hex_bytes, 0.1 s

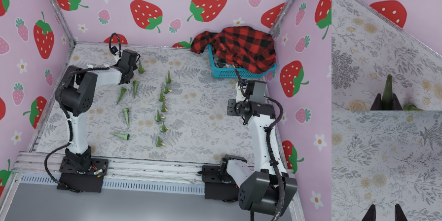R 315 720 427, 4 83 56, 100 0 -6, 22. L -196 784 723, -22 54 81, 85 -31 43, 12. Camera 876, 2 87 49, 100 -2 0

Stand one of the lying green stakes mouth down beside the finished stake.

800800800800800800C227F080E8137D1837864FFF
